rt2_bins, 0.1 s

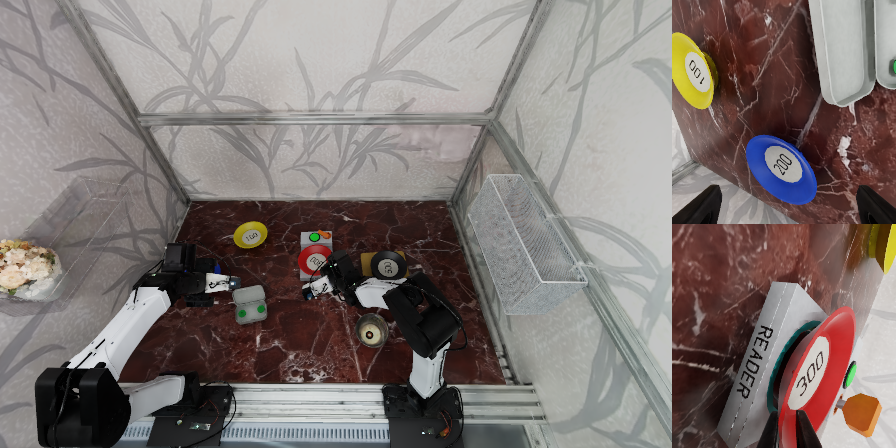R 375 -39 50, 62 44 -65, 53 38 76, 13. L 297 302 124, 49 -1 -87, -87 1 -49, 89. Camera -107 -85 905, 63 1 -78, 1 -100 -1

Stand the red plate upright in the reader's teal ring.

0 128 128 128 128 128 128 217 128 128 128 128 128 128 8
